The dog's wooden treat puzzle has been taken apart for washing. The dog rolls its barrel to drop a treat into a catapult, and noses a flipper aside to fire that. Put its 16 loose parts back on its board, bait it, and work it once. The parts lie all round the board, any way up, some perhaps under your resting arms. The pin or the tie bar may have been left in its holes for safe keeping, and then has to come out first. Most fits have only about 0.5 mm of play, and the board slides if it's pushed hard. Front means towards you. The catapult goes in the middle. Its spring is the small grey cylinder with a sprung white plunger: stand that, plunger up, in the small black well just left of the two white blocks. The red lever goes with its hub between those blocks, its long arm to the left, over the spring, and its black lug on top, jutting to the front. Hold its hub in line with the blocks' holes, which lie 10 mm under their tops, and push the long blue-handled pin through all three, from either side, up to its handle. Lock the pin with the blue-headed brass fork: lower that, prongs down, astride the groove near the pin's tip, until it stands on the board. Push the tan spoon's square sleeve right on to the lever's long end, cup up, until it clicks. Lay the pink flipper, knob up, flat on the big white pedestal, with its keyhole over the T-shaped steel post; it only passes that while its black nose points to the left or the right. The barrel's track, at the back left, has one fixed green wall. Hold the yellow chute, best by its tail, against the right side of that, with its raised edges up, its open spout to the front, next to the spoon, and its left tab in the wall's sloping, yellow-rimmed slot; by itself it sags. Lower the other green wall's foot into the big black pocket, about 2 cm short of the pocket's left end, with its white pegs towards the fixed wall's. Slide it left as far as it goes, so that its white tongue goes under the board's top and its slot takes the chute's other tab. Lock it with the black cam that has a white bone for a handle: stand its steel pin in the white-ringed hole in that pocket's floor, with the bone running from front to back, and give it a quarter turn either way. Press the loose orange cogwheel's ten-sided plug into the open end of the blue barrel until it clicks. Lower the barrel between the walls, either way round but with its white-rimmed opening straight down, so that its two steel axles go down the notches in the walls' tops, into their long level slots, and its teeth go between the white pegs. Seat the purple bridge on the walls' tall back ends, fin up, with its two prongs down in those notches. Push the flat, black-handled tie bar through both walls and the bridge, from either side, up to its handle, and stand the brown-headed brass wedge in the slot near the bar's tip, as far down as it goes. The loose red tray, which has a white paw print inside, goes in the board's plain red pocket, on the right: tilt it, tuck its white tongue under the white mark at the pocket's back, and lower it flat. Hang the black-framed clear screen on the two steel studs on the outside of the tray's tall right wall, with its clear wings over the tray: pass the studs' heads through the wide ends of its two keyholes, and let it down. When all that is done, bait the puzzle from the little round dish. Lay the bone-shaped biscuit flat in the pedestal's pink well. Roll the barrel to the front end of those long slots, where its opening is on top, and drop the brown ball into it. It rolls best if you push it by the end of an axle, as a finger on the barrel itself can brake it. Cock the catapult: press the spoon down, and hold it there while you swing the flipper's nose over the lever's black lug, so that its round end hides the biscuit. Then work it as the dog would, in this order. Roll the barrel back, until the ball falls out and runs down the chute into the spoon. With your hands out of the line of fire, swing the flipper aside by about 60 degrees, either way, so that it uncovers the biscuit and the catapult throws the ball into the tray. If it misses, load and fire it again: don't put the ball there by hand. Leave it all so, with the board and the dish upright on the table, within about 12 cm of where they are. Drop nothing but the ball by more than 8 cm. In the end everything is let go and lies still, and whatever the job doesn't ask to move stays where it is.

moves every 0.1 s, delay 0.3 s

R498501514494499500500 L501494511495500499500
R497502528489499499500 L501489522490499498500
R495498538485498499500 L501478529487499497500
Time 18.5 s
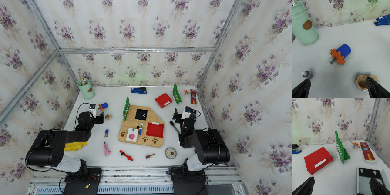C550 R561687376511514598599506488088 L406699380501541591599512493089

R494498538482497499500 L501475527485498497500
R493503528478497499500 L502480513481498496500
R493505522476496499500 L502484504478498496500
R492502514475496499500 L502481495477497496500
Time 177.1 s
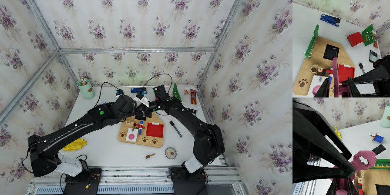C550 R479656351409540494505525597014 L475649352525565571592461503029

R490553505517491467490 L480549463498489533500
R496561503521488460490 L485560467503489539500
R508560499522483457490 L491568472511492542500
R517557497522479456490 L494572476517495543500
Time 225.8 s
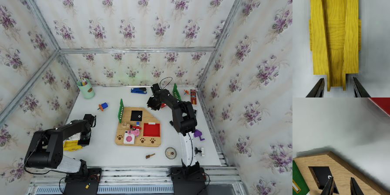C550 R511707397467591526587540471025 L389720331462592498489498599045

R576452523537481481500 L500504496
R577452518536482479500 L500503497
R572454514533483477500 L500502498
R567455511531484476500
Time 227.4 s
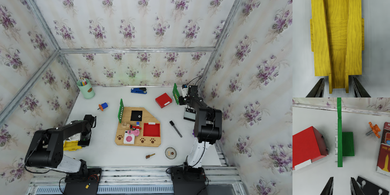C550 R567697407491575566599501512025 L389721330462592497490499599045

R496486505506497500500
R496486505506497501500
R495486505506497501500
R495486506506496501500
R495486505506496501500
R495486505506497501500
R494485506506496501500
R494485506506496501500
R495485505506497501500
R494485506506496501500
R494485506506496501500
R494485505506497501500
R494485506506497501500
R495485505506497501500
R495485505506497501500
R495485505506497501500
R495485505506497501500
R495485505506497501500 L500500500500499499460
R495485505506497501500 L500500500500499499460
R495486505506497501500 L500500501501500499473
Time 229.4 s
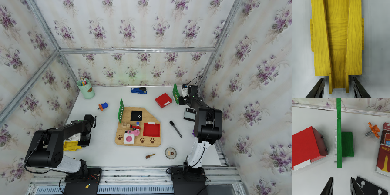C550 R568697407492575566599501512025 L389721330462592497490499599045

R496487504505497501500 L501500501501500499473
R496488502504498501500 L501500501501500499473
R497489501503498501500
R497490501503498501500
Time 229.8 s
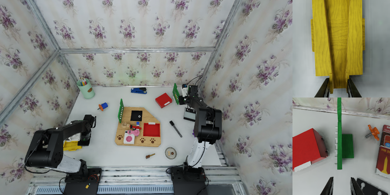C550 R567696408491573568599500513025 L389721330462592496490500599028

R497490501503498500500
R497490501503498500500
R497490501503499500500
R498490501
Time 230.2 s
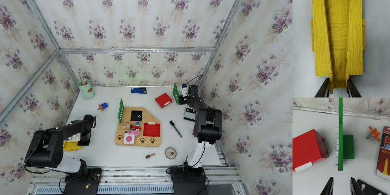C550 R567696408490573568599501514025 L389721330462592496490500599028

R498490501
R498491500
R498491500
R498491500
R498490500
R498490501
R498490501
R498490500
R498490500
R498490500
R498490500
R498490501
R498490501
R498492501
R498494501
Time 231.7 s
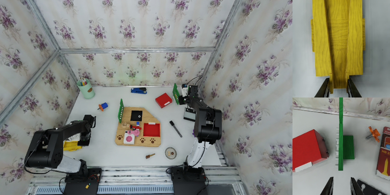C550 R567695408490572568599500514025 L389721330462592497490499599028

R498495501
R498495501
R498495501
R498495500
R499495500
R499497500
hold
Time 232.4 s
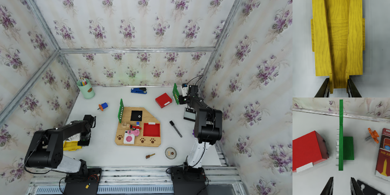C550 R567694408490571569599500514026 L389721330462592497490499599028

hold
hold
L500492500
L500484500
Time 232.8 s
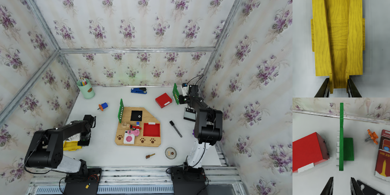C550 R567693408490571570599500514026 L389721330462592497490499599028

L500477501
L499472500
L501474503496504503490
L504478504495507504490
L510483509494511505490
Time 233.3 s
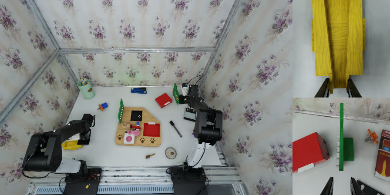C550 R567693408490571570599500514026 L390716332465594501489495599028

L515485513495515505490
L521488518495518505490
L524489521495520505490
L520491518495517505490
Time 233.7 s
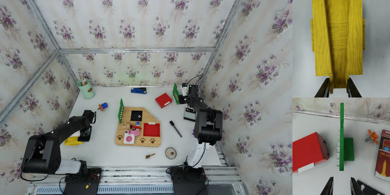C550 R567693408490571570599500515026 L395711337466594504498495600028

L522492517496517506490
L525494517496518506490
L523495515496517506490
L525496516497517506490
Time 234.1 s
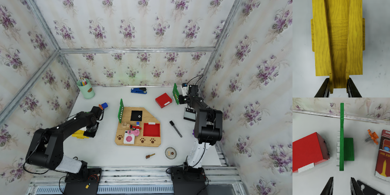C550 R567693408490571570599500515026 L404709344467594510516495599028

L526497515498517506490
L527498515499516506490
L523502513499514506490
L517505511500511506490
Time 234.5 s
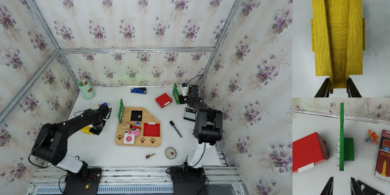C550 R567693408490571570599500515026 L415709349469594514534497594028

L512506510500509505490
L510505510501508505490
L505505509501505505490
L502506507501503505490
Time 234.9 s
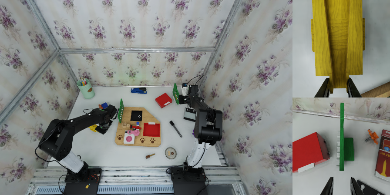C550 R567693408490571570599500515026 L423712351470594517546498589028

L498506506501502505490
L497506505501502505490
L496508503501502505490
L495510501500501506490
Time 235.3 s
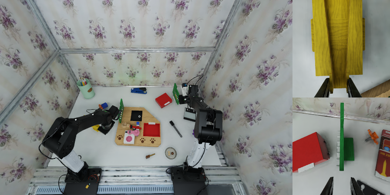C550 R567693408490571570599500515026 L425714352471594519549498587028

L494509498499501506490
L494506498499501506490
L494503498499501506490
L494502498499501506490
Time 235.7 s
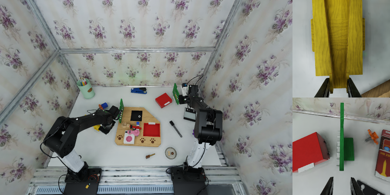C550 R567693408490571570599500515026 L425716354472594520549496587028

L493502498499501506490
L493502498499501506490
L493502497498501506490
L493502497498501506490
L493502497498501506490
L493502497498501506490
L493502497498501506490
L493502497498501506490
L493502497499501506490
L494500498499501506490
L495499498500501505490
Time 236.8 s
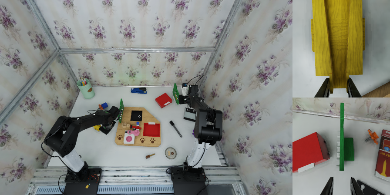C550 R567693408490571570599500515026 L426717354472594520549496587028

L495499498500501504490
L495498499500500503490
L495498499500500503490
L495499499500500503490
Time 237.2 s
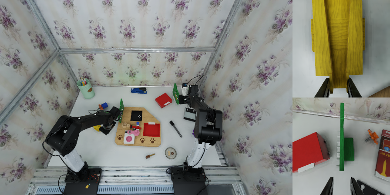C550 R567693408490571570599500515026 L425717353470593520550498587028

L496498499500500503490
L495499499500500503490
L495499499500500503490
L495498499
L496498499
L496499499
L496498499
L496498499
L495499499
L496501499500500503490
L496504499500500503490
L496506499500500503490
L496508499500500503490
L497508500501501503490
L497508501502501503490
L498505502502501503490
L499503502
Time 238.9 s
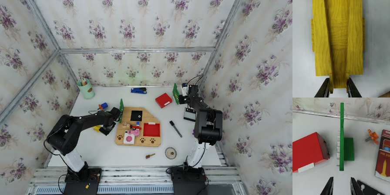C550 R567693408490571570599500515026 L425719352469593518550500587028

L499502502
L499501502
hold
hold
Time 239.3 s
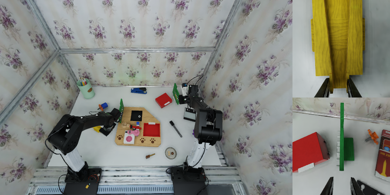C550 R567693408490571570599500515026 L424720353467593519550500586028

hold
hold
hold
hold
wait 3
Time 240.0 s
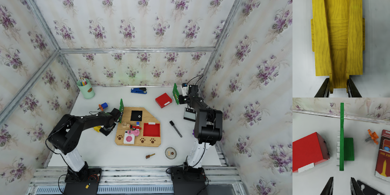C550 R567693408490571570599500515026 L424721353467592520551499586028

L500500499500500500514
L501499499500500500507
L505490498500500499506
L509481495
L506467500
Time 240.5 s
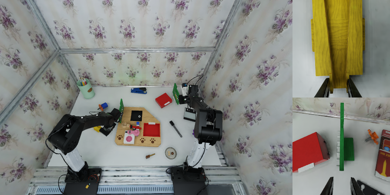C550 R567693408490571570599500515026 L424721353466592520551500586037

L503452507
L481451525502498498500
L458457536
L433467540500498501500
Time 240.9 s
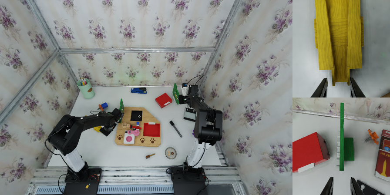C550 R567693408490571570599500515026 L426715353466592521553500585035

L426472539500501502500
L429478533500504503500
L434482531500506504500
L449496527500506503500
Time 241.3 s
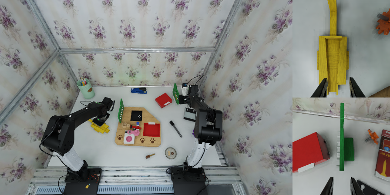C550 R567693408490571570599500515026 L408704366464591521546498589035

L461508524501506502500
L480508519502505500500
L492503515503504499500
L499497511504503498500
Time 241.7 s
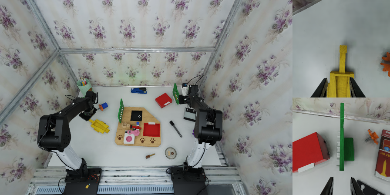C550 R567693408490571570599500515026 L388703372460590518547503588035

L500496509504502498500
L501497508504501498500
L501497507503500497500
L500497506503500497500
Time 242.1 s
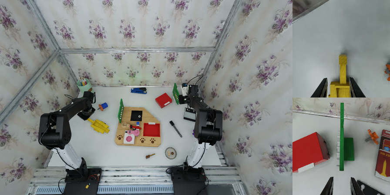C550 R567693408490571570599500515026 L386704374460589520550503586035

L501497505503500497500
L501497505503500497500
L501497505503499497500
L501497505503499497500
L501497505503499497500
L501497505503499497500
L501497505503499497500
L501497505503500497500
L501497505503500498500
L501497505502500498500
L501497504
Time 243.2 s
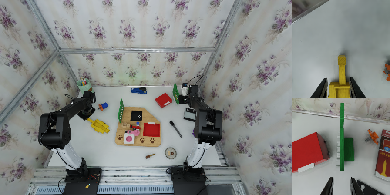C550 R567693408490571570599500515026 L386704374461590521551503586035

L501497504
L501497503
L501497503
L501497504
L501497503
L501497503
L501497503
L501497503
L501497503
L496505506
L493512508
L491516509
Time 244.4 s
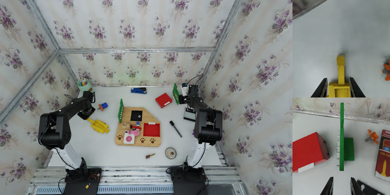C550 R567693408490571570599500515026 L386704375462590521551502586035

L492519507500501499500
L496516505
L497515503
L498515501
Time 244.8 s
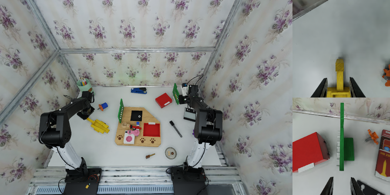C550 R567693408490571570599500515026 L384707377462590522550500587035

L497516499
L497517498
L497518497
L499516497
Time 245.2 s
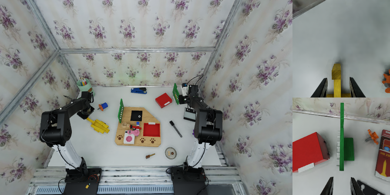C550 R567693408490571570599500515026 L382709379463590524550498587035

L499514496
L500512496
L500511495
L500511495
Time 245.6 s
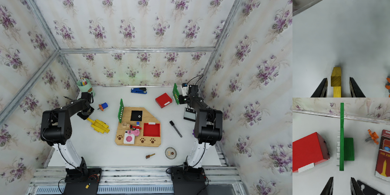C550 R567693408490571570599500515026 L381711380463590524550498587035

L500511494497501500500
L500511494497501500500
L501510494
L501510494
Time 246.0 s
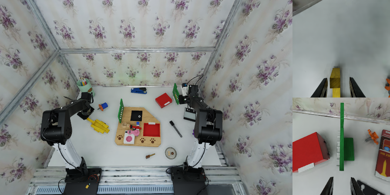C550 R567693408490571570599500515026 L381711380463590524550497586035

L501510494497501499500
L501510494497501499500
L501510494497501500500
L501510494
L501510494
L501510494497501500500
L501510494
L501509495
L501506496
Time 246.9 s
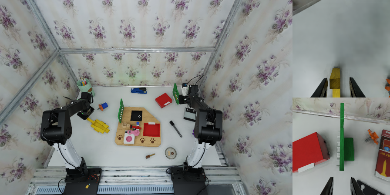C550 R567693408490571570599500515026 L381712380463590524550497586035

L500506496
L500506496
L501506496
L501505496
L500506496
L500505496
L501505496
L501505496
L500505496
L500505496
L501505496498500500465
L501506496498500500465
L501505496498500500485
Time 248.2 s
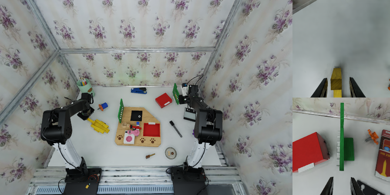C550 R567693408490571570599500515026 L381713379463590524551498586035

L500505496498500500485
L500505496498500500485
L501505496
L501505496
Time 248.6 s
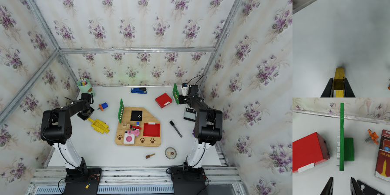C550 R567693408490571570599500515026 L381713379463590524551499586016

L500505496
L500505496
L501505497
L501505496
L500505496
L500505496
L500505496
L501505496
L501505496
L500505496
L500505496
L501505496
L500505496
L500505497
L500505496
L501505496
L501505496
L501505497
L500505497
L500505496
L501505497
L501505497
L501505497
R499507506 L500505497
R498512510 L501505496
R497516514 L501505497
R498518515 L500505496
R499514516 L500505497
R501508516 L500505497
R501504516 L501505497
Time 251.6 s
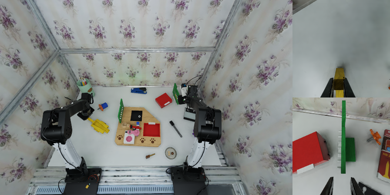C550 R565697409489572569599501516026 L381713379463590524552499586016

R501506515 L501505497
R501508514 L501505497
R501507512 L501505497
R502506510 L501505497
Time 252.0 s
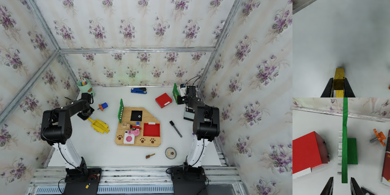C550 R565699412488571569599501516026 L381713379463590523552499586016

R503504510 L501505497
R503503509 L501505497
R503503509 L501505497
R502503507 L501504497
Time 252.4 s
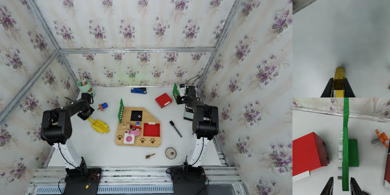C550 R565701413488571569599501516026 L381713379463590523552499586016

R503503507 L501504497
R503504507 L500504497
R503504507 L501504497
R503504507 L501505497
R503504507 L501504497
R503504507 L501504497
R502503505 L501504497
R501502503 L501504497
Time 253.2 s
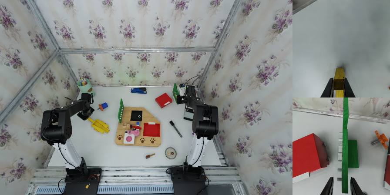C550 R565700414488571569599501516026 L381713379463590523551499586016

L501504497
L501504497
L501504497
L500505497
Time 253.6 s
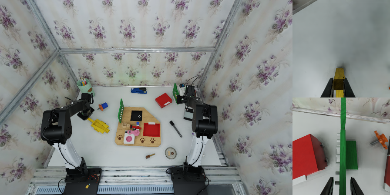C550 R565702415489571569599500515026 L381713379463590523551499586016

R500500501500500501474 L500504497
R500500500500500501474 L501504497
R500500500500500501491 L501504497
R500500499500500500493 L501504497
R500500499500499500493 L501504497
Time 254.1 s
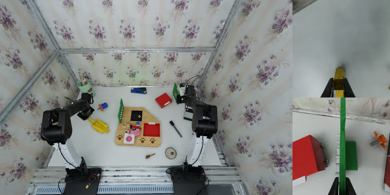C550 R565701415490571570599500515007 L381713379463590523551499586016

R500500499500499500493 L501504497
L501504497
L501504497
L501504497
L501504497
L501504497
L501504497
L501504497
L501504497
R499489499 L501496497
R499478499 L501486497
R496458496 L502471495
R493440493500500501493 L503455495
R482422484501501501493 L508439500502504500490
R470409476501502501493 L513425506505507500490
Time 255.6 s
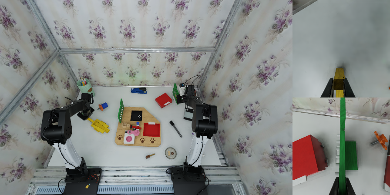C550 R565701415489573568599501515008 L381713378463591521551501586016

R454414462499504501493 L521421511506511500490
R445427452496506501493 L528425512505514500490
R440453443493510501493 L533434512503517500490
R439472440492513500493 L535439511502519501490
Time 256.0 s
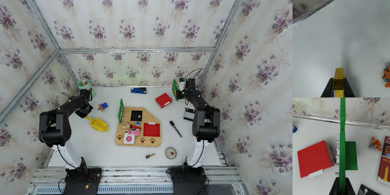C550 R557679411487572568599501517008 L383699379464591522553501585016

R439492442493515499493 L538442512503520501490
R441506445495517499493 L540445514503521501490
R446521450498518498493 L543451515502522501490
R450528456502519498493 L544457516501523501490
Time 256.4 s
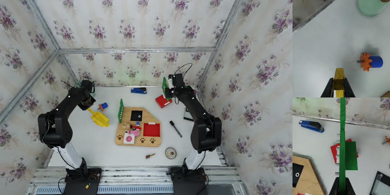C550 R530667396487576564599503516008 L394683385467590530566499575016

R459526464506519498493 L546463515501523501490
R464519474511518500493 L548466514501524501490
R474512484514517501493 L550469514502524501490
R480512488513516501493 L552470515503524501490
